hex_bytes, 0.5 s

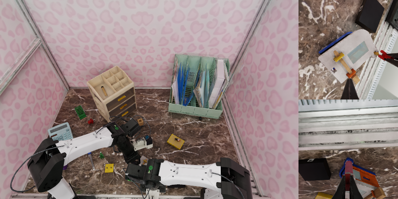R 8 818 165, 1 100 3, -100 0 8, 9. L -63 801 270, 41 87 -28, 36 -44 -83, 0. Camera 912, -1 77 63, 100 1 0

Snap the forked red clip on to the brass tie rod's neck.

7F98037FF7F78047F1FFF800800800800800800FFF
